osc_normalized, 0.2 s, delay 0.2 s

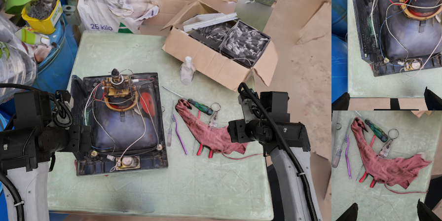R 356 -213 231, 47 12 -87, 24 -97 -1, 72. L 273 277 310, 44 1 -90, 1 -100 0, 92. Camera 33 20 931, 47 1 -88, 4 -100 1

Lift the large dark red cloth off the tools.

[0.192, 0.164, -0.213, 0.003, 0.005, 0.171, -0.16, 0.000, 0.000, 0.000, 0.000, 0.000, 0.000, -1.00]
